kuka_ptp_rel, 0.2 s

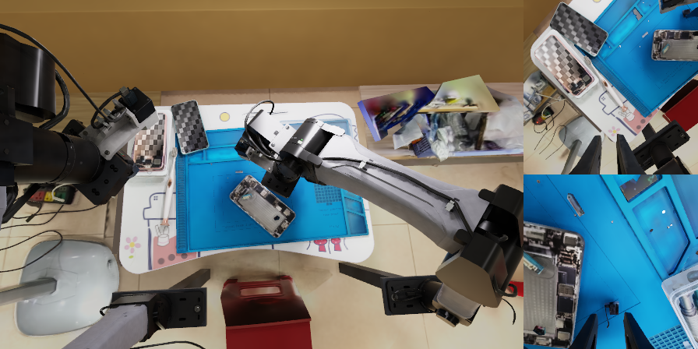R joints 50 124 101 -61 1 -10, 285 26 44, 6 7 -100, 86 -51 1, 26. L joints 2 84 95 -91 10 43, 264 289 243, 16 -16 -97, -67 -74 1, 16. Camera 146 94 663, 23 -4 -97, -5 -100 3

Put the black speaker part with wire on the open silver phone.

R: PTP_REL {A1 -0.05, A2 0.24, A3 0.47, A4 -0.35, A5 -0.07, A6 0.08}
R: GRIP(26.9)
L: GRIP(15.5)
